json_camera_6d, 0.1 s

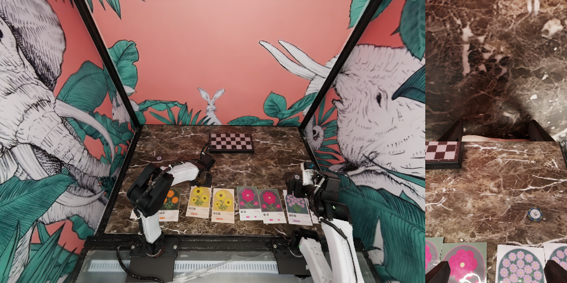R 379 183 773, -1 -14 99, 100 3 2, 89. L -57 225 941, 4 43 90, 99 7 -8, 63. Camera 883, 1 -64 -77
{"right": {"position": [0.379, 0.183, 0.773], "rotation": [0.031, -0.990, -0.141, 0.999, 0.029, 0.017], "gripper": 0.089}, "left": {"position": [-0.057, 0.225, 0.941], "rotation": [0.097, -0.900, 0.425, 0.995, 0.071, -0.076], "gripper": 0.063}}

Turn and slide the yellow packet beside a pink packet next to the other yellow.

{"right": {"position": [0.379, 0.182, 0.773], "rotation": [0.031, -0.989, -0.143, 0.999, 0.028, 0.019], "gripper": 0.089}, "left": {"position": [-0.067, 0.245, 0.928], "rotation": [0.023, -0.899, 0.437, 1.000, 0.019, -0.012], "gripper": 0.062}}
